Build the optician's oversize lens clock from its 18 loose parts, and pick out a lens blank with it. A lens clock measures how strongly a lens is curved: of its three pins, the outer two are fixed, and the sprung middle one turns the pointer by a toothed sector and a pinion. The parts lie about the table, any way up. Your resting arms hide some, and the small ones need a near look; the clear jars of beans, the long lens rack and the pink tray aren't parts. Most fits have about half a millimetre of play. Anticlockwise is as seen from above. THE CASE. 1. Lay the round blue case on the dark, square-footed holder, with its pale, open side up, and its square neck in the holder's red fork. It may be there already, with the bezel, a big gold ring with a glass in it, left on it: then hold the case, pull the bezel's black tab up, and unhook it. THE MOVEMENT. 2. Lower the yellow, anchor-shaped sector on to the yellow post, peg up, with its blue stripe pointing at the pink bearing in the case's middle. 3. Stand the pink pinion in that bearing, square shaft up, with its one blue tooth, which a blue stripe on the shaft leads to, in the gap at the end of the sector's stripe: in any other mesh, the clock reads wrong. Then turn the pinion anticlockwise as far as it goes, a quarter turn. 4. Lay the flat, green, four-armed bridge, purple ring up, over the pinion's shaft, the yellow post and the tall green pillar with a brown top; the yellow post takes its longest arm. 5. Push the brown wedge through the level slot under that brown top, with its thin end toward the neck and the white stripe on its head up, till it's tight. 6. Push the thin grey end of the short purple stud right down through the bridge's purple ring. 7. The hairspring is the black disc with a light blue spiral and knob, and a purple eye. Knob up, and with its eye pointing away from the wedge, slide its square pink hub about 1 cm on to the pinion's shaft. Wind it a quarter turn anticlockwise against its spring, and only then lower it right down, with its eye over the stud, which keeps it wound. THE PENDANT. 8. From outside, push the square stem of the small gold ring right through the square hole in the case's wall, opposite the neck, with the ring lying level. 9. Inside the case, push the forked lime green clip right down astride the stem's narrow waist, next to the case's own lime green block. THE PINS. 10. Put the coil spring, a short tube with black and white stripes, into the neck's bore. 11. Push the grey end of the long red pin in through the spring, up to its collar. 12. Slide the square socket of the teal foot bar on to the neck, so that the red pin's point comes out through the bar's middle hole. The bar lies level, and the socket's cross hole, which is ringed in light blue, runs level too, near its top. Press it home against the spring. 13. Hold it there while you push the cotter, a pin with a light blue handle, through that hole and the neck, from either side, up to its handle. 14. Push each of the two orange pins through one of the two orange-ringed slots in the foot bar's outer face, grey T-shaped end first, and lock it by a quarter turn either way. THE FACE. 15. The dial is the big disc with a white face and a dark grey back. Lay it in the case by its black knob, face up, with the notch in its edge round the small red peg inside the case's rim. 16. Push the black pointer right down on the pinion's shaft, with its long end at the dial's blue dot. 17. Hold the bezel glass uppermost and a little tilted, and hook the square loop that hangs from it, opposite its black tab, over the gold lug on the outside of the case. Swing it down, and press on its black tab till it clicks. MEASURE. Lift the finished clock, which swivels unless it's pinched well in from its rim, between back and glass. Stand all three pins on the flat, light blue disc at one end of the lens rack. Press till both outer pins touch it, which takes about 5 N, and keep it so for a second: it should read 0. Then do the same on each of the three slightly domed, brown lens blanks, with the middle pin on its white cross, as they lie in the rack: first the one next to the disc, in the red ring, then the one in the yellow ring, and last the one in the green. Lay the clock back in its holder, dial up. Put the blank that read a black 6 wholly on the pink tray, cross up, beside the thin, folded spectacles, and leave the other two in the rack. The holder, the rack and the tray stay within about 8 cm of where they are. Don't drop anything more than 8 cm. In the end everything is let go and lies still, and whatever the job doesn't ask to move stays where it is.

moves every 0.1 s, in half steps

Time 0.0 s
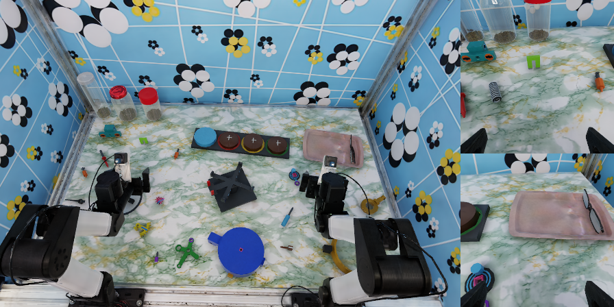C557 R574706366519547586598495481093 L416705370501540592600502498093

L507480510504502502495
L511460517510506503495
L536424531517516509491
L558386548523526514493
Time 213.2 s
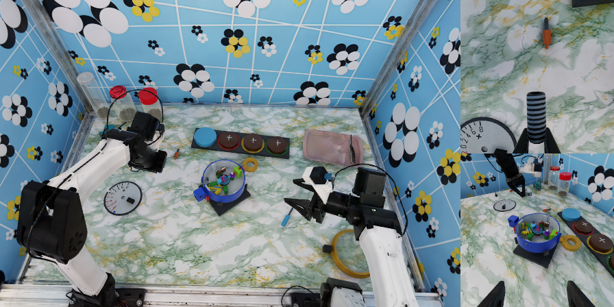C557 R537669333417534545548500588058 L438698369505594533598503478015

L608456367496586496490
L594462362496586496490
L584468361496584496490
L565482373496574494490
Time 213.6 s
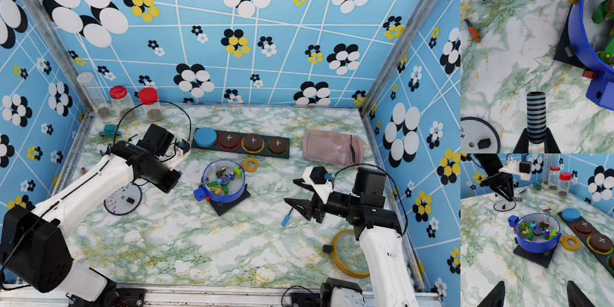C557 R537669333417534545548500588058 L455691348519594527577503437015

L551494386496564494490
L532520415496546494490
L524536440498534494490
L515550465498520494490
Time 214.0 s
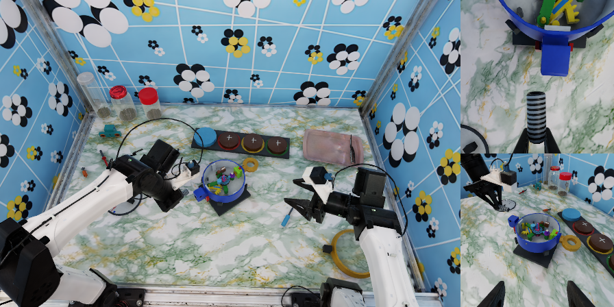C557 R537669333417534545548500588058 L458695336522596519562501422015

L517548483501514492490
L520540494505510488490
L522536496505508488490
L522522496503508488490
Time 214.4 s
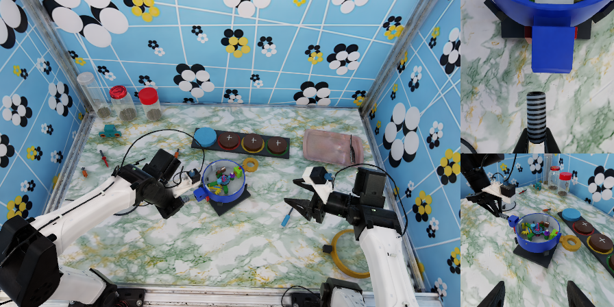C557 R537669333417534545548500588058 L458702335523595519561502420015

L520510496503506490490
L518502495501506490490
L515504491501506492490
L513504489499506492490
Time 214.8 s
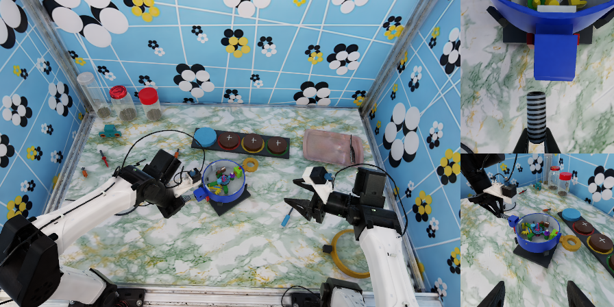C557 R537669333417534545548500588058 L459702336524595521560502420015

L513504487499506492490
L511500489500506494490
L510496493500504494490
L506494498
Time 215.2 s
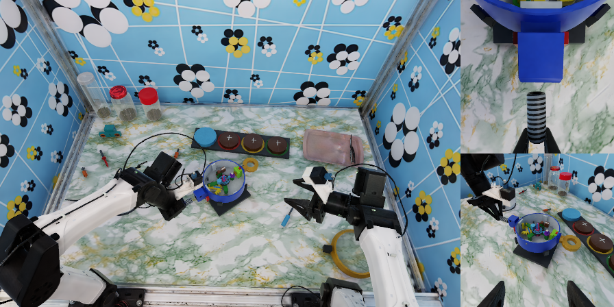C557 R537669333417534545548500588058 L460703335527595519559500419015

L502494500
L500496500
hold
hold
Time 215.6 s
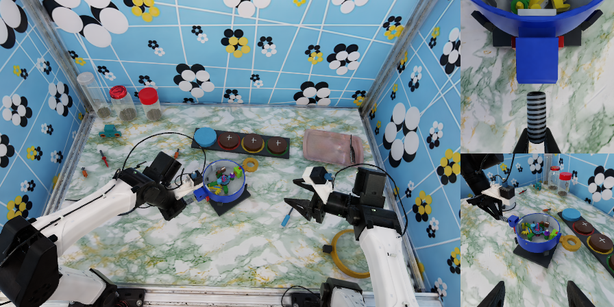C557 R537669333417534545548500588058 L461702335528594519558499419015

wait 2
L504500504502502498490
L509500507504504494490
L515500511505506492490
L513498509505504492490
L511498507506504494490
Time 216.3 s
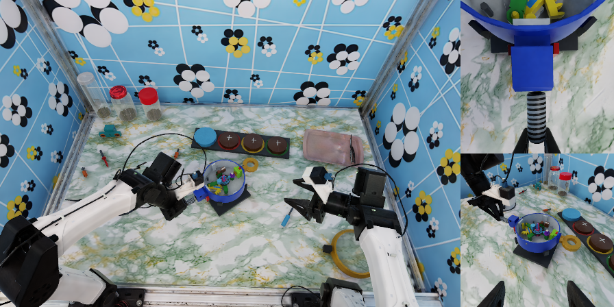C557 R537669333417534545548500588058 L462703335531593520556499417015

L506498506
L504498504
L504496504
L502498504
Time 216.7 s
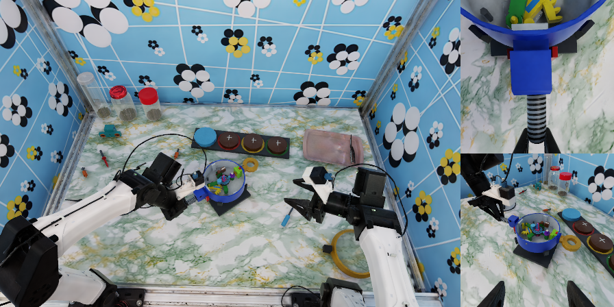C557 R537669333417534545548500588058 L463703336532592521555499417015

hold
hold
hold
hold
hold
L498498502
L498496502
L500496502
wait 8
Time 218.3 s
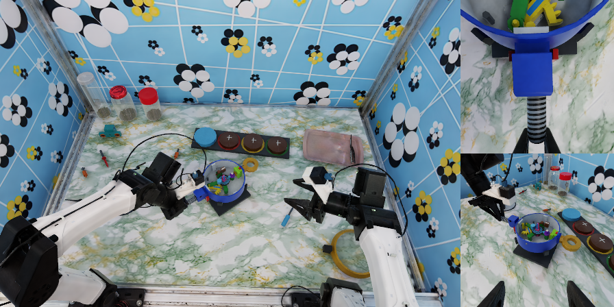C557 R537669333417534545548500588058 L463702336533592521555500417015

hold
hold
hold
hold
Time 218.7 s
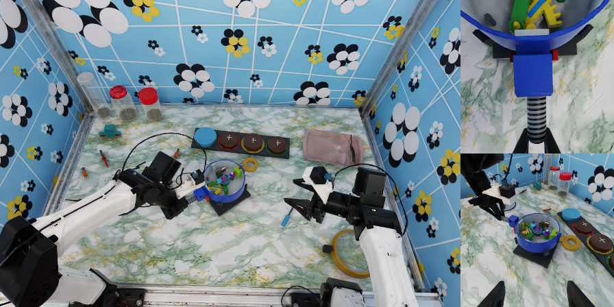C557 R537669333417534545548500588058 L463702336533592521555500417015

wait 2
L500502500498496500490
L500504500498492502490
L502504504498492502490
L504506506498494502490
L507506508
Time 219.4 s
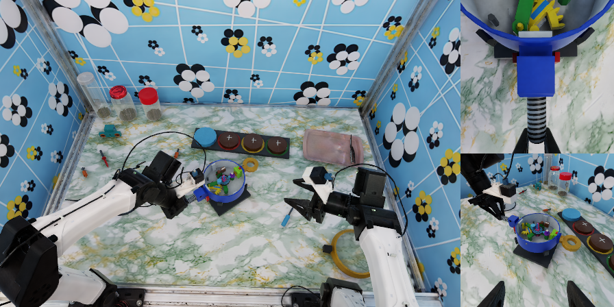C557 R537669333417534545548500588058 L463702336533592521557498418015

L509508509
L509508509
L505506510
L503506508
